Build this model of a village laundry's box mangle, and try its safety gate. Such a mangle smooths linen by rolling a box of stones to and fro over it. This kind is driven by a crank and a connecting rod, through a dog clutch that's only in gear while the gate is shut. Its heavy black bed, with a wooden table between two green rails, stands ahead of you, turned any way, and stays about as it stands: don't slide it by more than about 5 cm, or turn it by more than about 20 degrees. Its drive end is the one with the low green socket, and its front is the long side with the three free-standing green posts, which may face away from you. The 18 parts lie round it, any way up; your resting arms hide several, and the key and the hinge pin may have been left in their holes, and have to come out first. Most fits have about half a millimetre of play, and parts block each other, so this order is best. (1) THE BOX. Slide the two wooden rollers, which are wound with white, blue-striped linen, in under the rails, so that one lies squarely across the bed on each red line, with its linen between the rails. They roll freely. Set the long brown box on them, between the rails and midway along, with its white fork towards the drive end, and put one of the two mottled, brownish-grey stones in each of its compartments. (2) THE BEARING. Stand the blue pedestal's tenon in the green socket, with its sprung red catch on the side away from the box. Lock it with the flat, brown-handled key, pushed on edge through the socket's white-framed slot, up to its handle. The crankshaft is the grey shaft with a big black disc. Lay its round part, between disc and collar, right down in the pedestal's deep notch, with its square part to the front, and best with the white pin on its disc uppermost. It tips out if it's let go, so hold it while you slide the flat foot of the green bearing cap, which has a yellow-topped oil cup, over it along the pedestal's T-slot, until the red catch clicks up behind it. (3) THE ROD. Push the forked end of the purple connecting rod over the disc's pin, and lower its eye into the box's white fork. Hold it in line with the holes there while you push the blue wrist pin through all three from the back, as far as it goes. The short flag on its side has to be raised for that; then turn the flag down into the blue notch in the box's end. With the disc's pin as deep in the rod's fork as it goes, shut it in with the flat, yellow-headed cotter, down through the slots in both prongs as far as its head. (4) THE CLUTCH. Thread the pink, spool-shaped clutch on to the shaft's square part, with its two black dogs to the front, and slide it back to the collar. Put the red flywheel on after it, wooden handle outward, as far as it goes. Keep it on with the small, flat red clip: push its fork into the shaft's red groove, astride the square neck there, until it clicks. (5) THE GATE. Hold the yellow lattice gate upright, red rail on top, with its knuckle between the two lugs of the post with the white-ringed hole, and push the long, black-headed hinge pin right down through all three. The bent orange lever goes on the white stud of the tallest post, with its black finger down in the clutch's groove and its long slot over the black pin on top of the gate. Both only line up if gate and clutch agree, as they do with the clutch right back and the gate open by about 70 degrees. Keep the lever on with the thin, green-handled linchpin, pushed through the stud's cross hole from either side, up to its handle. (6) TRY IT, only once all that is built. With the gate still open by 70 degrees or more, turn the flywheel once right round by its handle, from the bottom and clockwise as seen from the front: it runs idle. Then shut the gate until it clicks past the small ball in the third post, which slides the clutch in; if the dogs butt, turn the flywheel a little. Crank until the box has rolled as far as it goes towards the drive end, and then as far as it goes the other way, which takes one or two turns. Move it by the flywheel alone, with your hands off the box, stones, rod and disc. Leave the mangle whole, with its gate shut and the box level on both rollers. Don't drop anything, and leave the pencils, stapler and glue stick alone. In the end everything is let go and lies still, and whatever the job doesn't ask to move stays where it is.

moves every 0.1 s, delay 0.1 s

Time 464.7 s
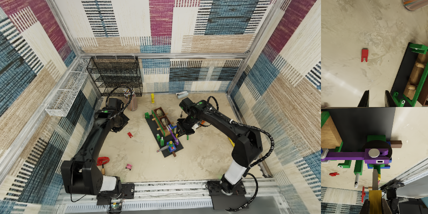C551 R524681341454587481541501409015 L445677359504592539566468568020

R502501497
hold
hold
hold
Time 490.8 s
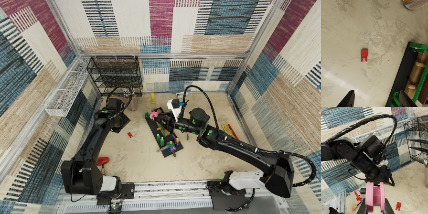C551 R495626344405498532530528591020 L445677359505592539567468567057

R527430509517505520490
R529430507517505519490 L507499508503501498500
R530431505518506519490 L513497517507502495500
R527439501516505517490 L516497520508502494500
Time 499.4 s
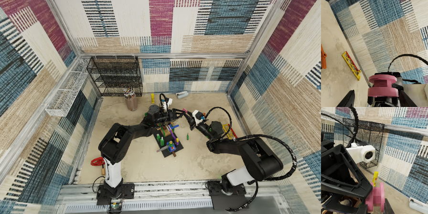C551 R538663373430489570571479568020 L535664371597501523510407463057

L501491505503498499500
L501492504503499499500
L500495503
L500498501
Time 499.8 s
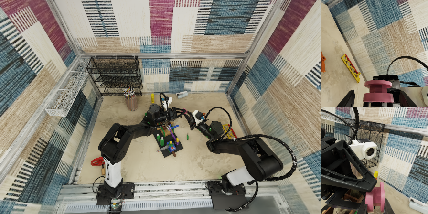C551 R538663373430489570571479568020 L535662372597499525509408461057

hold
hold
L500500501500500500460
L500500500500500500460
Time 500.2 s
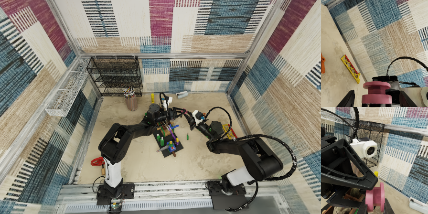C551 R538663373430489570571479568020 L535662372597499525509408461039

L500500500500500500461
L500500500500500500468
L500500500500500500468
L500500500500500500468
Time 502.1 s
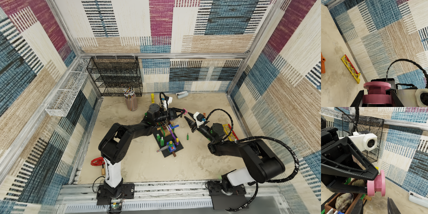C551 R540666370430492571571480567031 L535662372597499525509408461033

R506493489503498501500
R507496489
R507496489
R507495490
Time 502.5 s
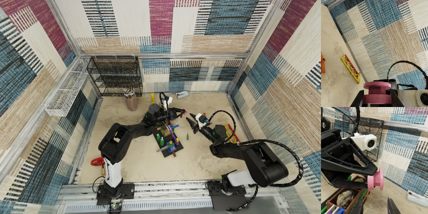C551 R543666368430492571571480567031 L535662372597499525509408461033

R507495489502499501500
R505494490
R503495492
R501496495
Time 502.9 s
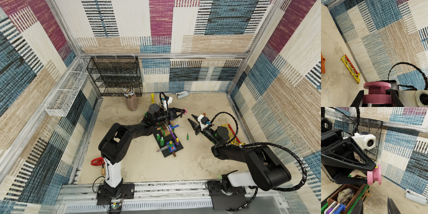C551 R544665366431491572572479567031 L535662372597499525509408461033

R501497496
R500497496
R500497496
R500497497
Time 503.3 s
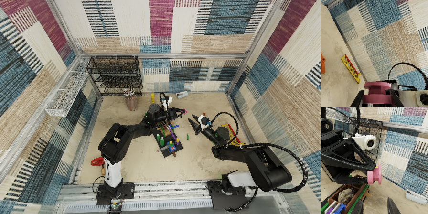C551 R545665366430491571571479567031 L535662372597499525509408461033

R500497498
R500497499
hold
hold
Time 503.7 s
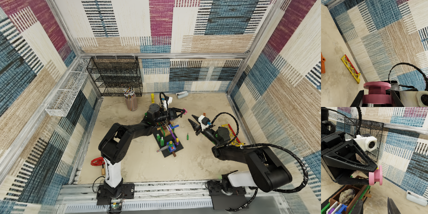C551 R545665366430490571571479567031 L535662372597499525509408461033

hold
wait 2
R503512509492503498500 L491500495502500503490
R506523517485506496500 L483500490504500506490
R508531526479508494500 L472499481506500509490
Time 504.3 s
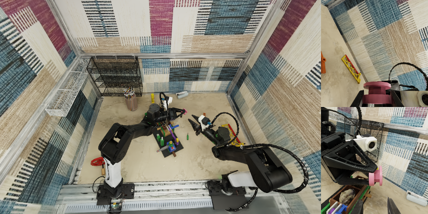C551 R545667366430493571571481568031 L534663372597501525511409460033

R510532532476510493500 L462494474508499510490
R512529530476511493500 L458491469510500510490
R513529526477511493500 L459493466510501510490
R512528521478510493500 L463500467509502510490
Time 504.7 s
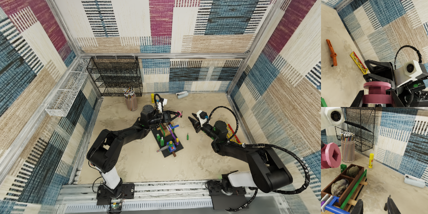C551 R548673374437511577576490564031 L523660365596508528521414453033

R513525518480509493500 L464508466508502510490
R514521516481509493500 L465512465507502511490
R514520514482509493500 L466514465507502511490
R515519511482508493500 L466515465508503511490
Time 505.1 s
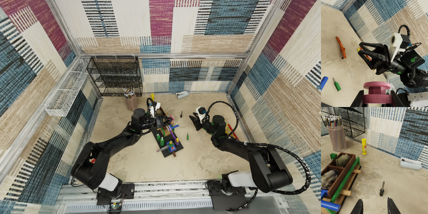C551 R551677379444527578581495559031 L512661356594514529529421446033

R516518508482508492500 L466518464509504512490
R516517507482508492500 L467522464508504512490
R516516504482508492500 L469526463509505513490
R517515501481508492500 L469528463510505513490
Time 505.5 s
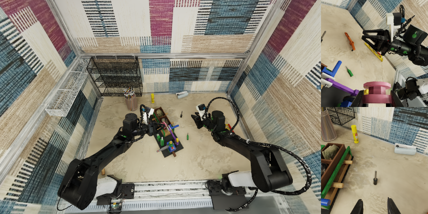C551 R555680382452542577585499553031 L501664347593521531537431437033

R518515499482508492500 L471529464509505513490
R520514496481508491500 L472531464510506513490
R521513493480508491500 L473533464511506513490
R519512492482507492500 L477532467510506512490
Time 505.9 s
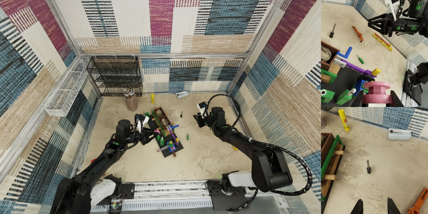C551 R560683382461556573588501547031 L492671339590529533544445429033

R521511488481507491500 L480536469512506512490
R523512483479507490500 L482539471515507513490
R518508485482506492500 L487533477512506510490
R520506481482506491500 L492536483513506510490
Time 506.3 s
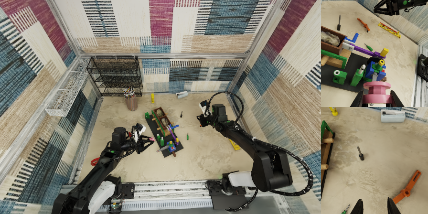C551 R566683379470569566592501540031 L486681332587536534547462421033

R522506476479506490500 L496539489515506510490
R520505479482505491500 L497534492512504508490
R521502476482505491500 L501534494512504508490
R521504472481505491500 L505530497512503507490
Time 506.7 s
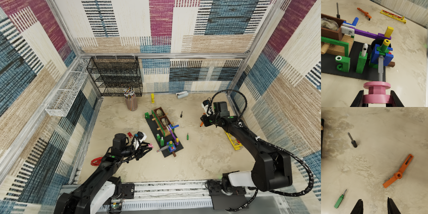C551 R571683375478579557594500535031 L485693330585541534547473416033

R520503472481505491500 L506530496510503506490
R519498474483504491500 L505526494506503505490
R517498475485503492500 L504517494503502503490
R515499476486503493500 L504514492501502502490
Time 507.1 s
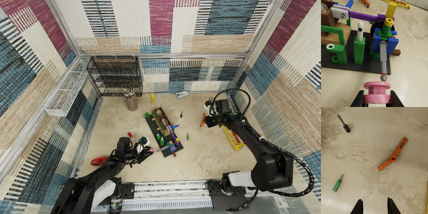C551 R576681369486587547595499531031 L487702328583545532545480413033

R513500478487502494500 L503514489499502501490
R511498482489502495500 L501514489
R509498486492501496500 L500511491498501500490
R507497490494501496500 L500506493
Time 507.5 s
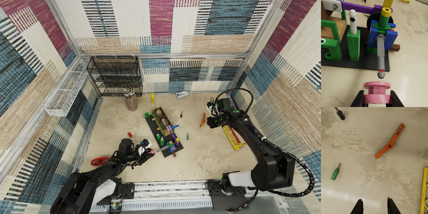C551 R578680365490591541596498529031 L487706326583547531544480412033

R506495493495501497500 L500503494
R506491495496501497500 L500502494
R506489497497501497500 L500503494
R505492496497501497500 L500503494
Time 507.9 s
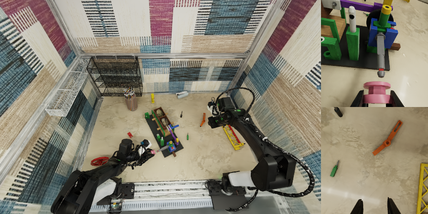C551 R580678364492591540596497528031 L487706326583547531544480412033

R504497495496500498500 L500502495
R503500495496500498500 L500501497
R503500496496500498500 L501499498
R502499497497500498500 L501499498
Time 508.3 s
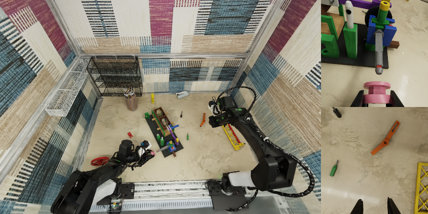C551 R580677364492592540596496527031 L487707325583547530543480412033

R502499497497500498500
R502500497497500499500
R501502497
R501502498
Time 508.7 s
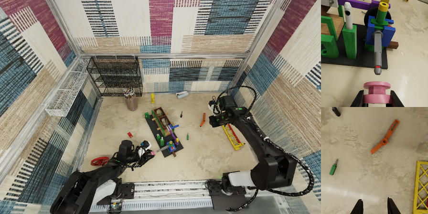C551 R581677363493592537596496527031 L487707325583547530543479412033

hold
hold
hold
hold
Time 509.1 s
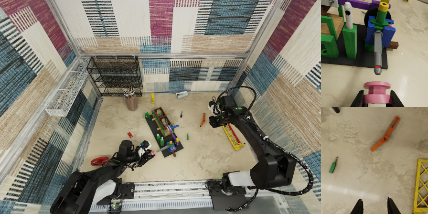C551 R581677363494593536596496527031 L487707324583547530543479412033

hold
L501500500499501500490
L503500501497501500490
L504499501496501499490
L505498503496500499490
L505495505497500499490
L506494507
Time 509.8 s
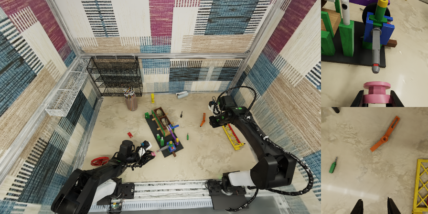C551 R581677363494593536596496527031 L488708324584548527543475413033

L505494507
L503496505
L502496506
L501496506
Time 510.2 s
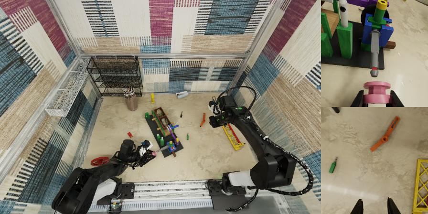C551 R581677363494593536596496527031 L489707324584548526542474413033

L501496506
L501496506
L501496506
L500498503
hold
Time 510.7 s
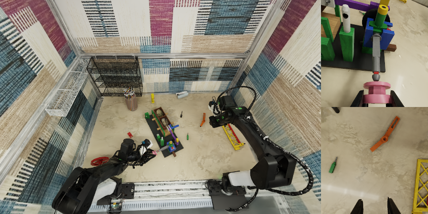C551 R581677363494593536596496527031 L490706325584547527542475413033

hold
hold
hold
hold
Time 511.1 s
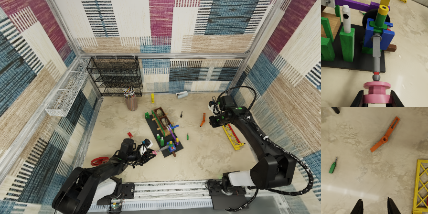C551 R581677363494593537596496527031 L489706325584547527542474413034

hold
hold
L502499503
L504499505
L504499506
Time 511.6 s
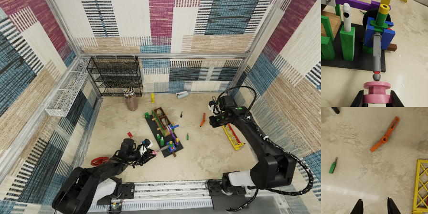C551 R581677363494593537596496527031 L489706325584548527543474413033

L505499504
L506499503
L505498502
L503499503
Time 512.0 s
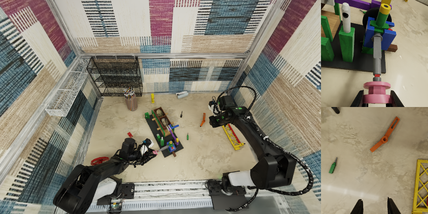C551 R581677363494593537596496527031 L491707325583549526543473414034

L502498503
L502498503
L502497503
L502497503
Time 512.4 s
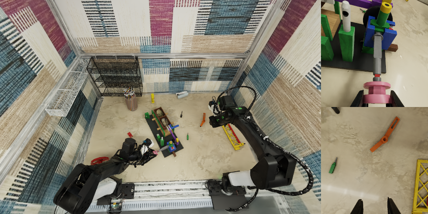C551 R581677363494593537596496527031 L491707326583549526543473414034

L502497503
L502496503
L502496502
L502497502
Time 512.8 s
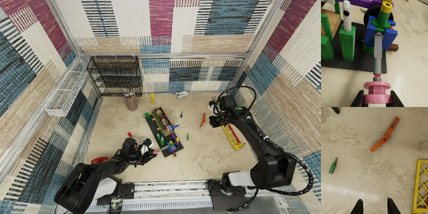C551 R581677363494593537596496527031 L491707326583549527543473414034

L501497501
L501498501
hold
hold
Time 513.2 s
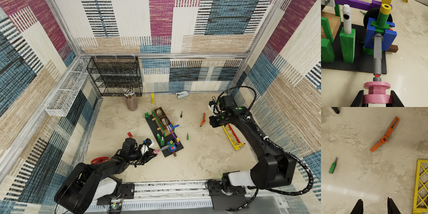C551 R581677363494593537596496527031 L491707326584548527543474413034

hold
hold
hold
L500499500499500500490
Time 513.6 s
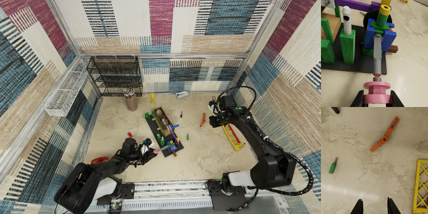C551 R581677363494593537596496527031 L491706326584548527543475413033

L501499501
L502497502
L502495503
L502495503
L502495503
L502495503
L502495503
L502495503
L502495503
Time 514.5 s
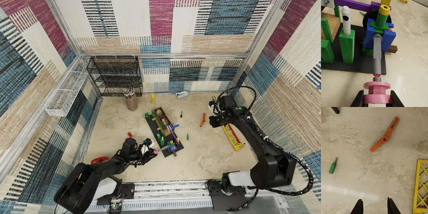C551 R581677363494593537596496527031 L491706326584548527543474413033

L501496503
L501497503
L500497503
L500497503
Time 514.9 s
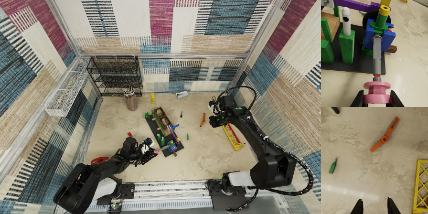C551 R581677363494593537596496527031 L492706326584549526542473414034

L500497503
L500497503
L500497503
L500498502
L501498502
L501498502
L501498502
L501498502
L501498501499501500490
L500499500496500501490
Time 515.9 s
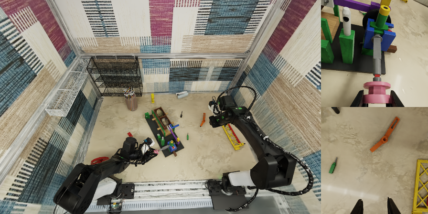C551 R581677363494593537596496527031 L492706326584549526542473414034

L501497501496500501490
L501497500496500501490
L500500498497500501490
hold
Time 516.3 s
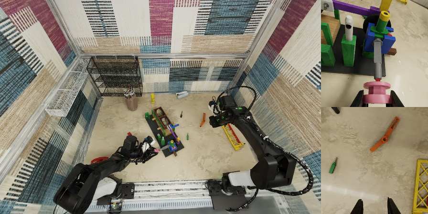C551 R581677363494593537596496527031 L492704327584549525542472414034

hold
hold
hold
hold
hold
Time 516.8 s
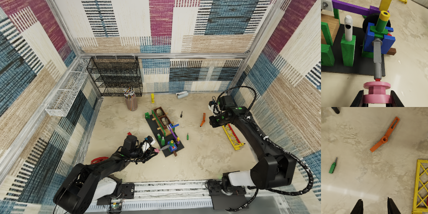C551 R581677363494593537596496527031 L493704327583549524542472414034

hold
hold
hold
hold
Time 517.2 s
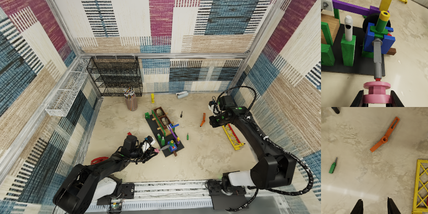C551 R581677363494593537596496527031 L493704327583550525542471414034

L501501499497500499490
L502501499495500498490
L502503498495500498490
L502505498494500498490
L502504498496500499490
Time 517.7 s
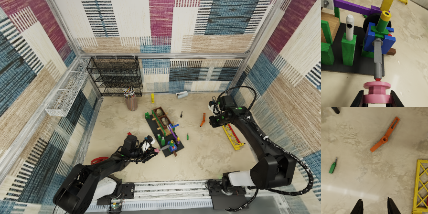C551 R581677363494593537596496527031 L493704327584550524543468416033

L501504498497501499490
L500504498
L500504498
L500504498
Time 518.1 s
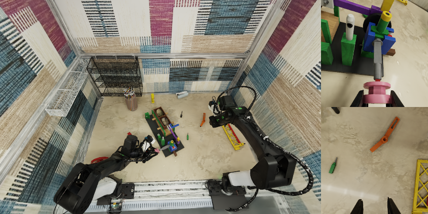C551 R581677363494593537596496527031 L493704327584549523543467416034

L500504498
L499504497
L499504497
L499504497
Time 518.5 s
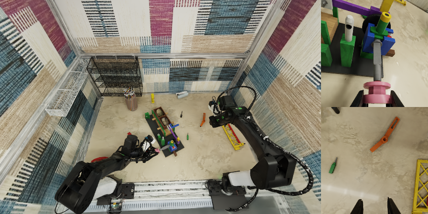C551 R581677363494593537596496527031 L493704327584549523542467416034

L499504497
L499503497
L499503497
L498503497
L498503497
L499503497
L499503497
L499503498
L501503499
L503503500
L503503500
L502503500
L502501501
L502500501
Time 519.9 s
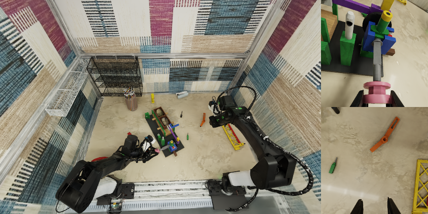C551 R581677363494593537596496527031 L493705327584549522542465416034

L502500501
hold
hold
hold
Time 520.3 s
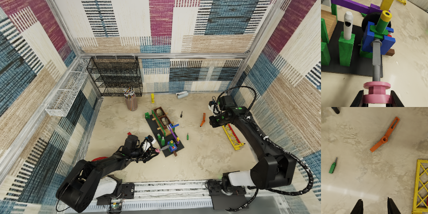C551 R581677363494593537596496527031 L494705327584549522542465416034

hold
hold
hold
L504498504500499499490
L507497506501499497490
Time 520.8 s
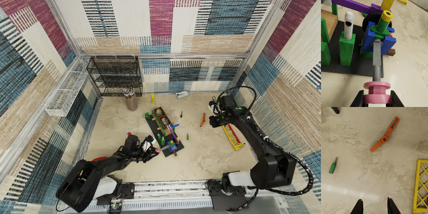C551 R581677363494593537596496527031 L494705327584549522542466416033

L508496508501499497490
L507494508501499496490
L507497506
L507499505500500498490
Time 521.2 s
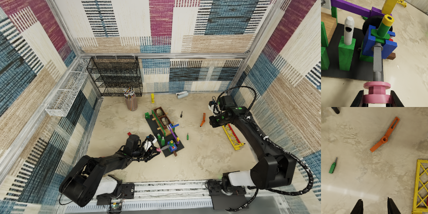C551 R581677363494593537596496527031 L496705329585547522542464417033

L508501504499501499490
L506501503
L503501501
hold
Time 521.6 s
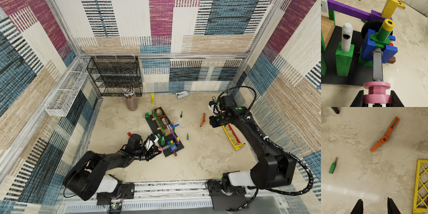C551 R581677363494593537596496527031 L498705330586547521541463416034

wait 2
L500502500
L501503500501500500490
L501503500
L500502500
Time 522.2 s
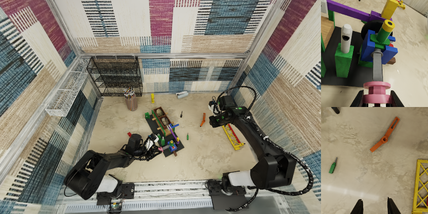C551 R581677363494593537596496527031 L499705330586546522541464416034

L499502499
L499502498
L499502498
L499503498
L499502498
L499502498
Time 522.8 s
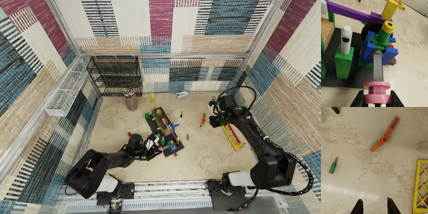C551 R581677363494593537596496527031 L499705330586546522540464416034

L499502498
L499502498
L499502498
L499502499
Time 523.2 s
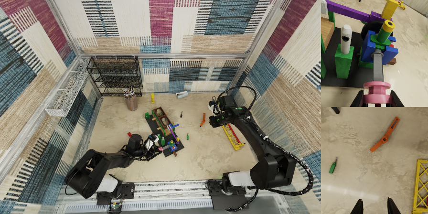C551 R581677363494593537596496527031 L499706330586546522541464416034

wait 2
L501501501502499500490
L502500502504499501490
L503500502503499501490
L504500503
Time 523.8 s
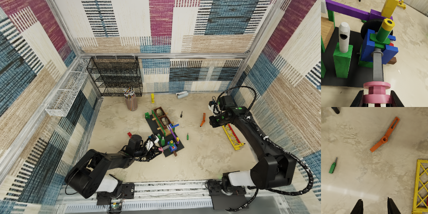C551 R581677363494593537596496527031 L499706330586546523541466415034

L505500504
L507500505
L507500505
L506500503
